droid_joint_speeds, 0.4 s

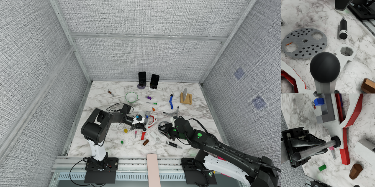R joints 47 53 30 -17 -10 82, 179 -70 137, 38 66 -64, -33 -55 -77, 34. L joints -23 105 44 -7 69 65, 226 37 72, -24 -91 -34, -97 25 2, 13. Camera -100 82 882, 62 -2 -79, 0 -100 2

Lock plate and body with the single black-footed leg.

[0.00, 0.00, 0.00, 0.00, 0.00, 0.00, 0.67, -0.02, 0.07, -0.04, 0.13, 0.01, -0.02, 1.00]
